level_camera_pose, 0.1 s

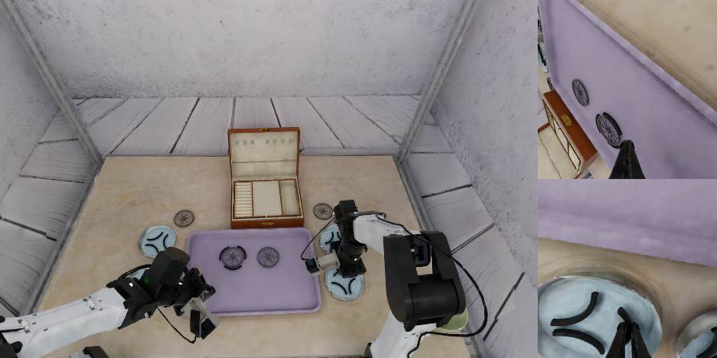R 217 853 399, 0 100 0, -22 0 98, 7. L -142 805 322, 56 76 34, -65 65 -39, 0. Camera 869, 1 75 66, 100 -1 0
R554713350500600500478500598007 L465701330556576534435565461000

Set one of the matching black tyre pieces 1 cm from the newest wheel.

R554709350500600500478500598002
